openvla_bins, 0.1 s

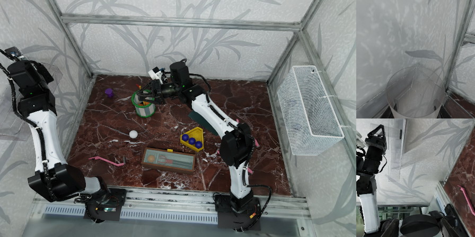R -148 -92 804, -98 19 9, 15 34 93, 44. L -552 -186 735, -60 -57 56, 79 -52 33, 41. Camera 972, 0 -51 -86

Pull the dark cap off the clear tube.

128 128 128 128 128 128 0 128 128 128 128 128 128 0
